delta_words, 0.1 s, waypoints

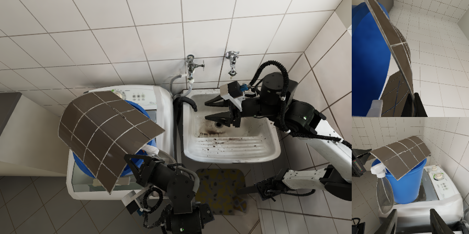R 58 463 252, -98 18 6, 6 0 100, 45. L -176 451 105, -89 -5 46, -7 -97 -23, 3. Camera 1217, -9 89 45, 100 10 0

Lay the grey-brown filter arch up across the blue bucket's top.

R away 1 tipaway 0 open 1 L right 2 down 9 near 4 ccw 1 close 3
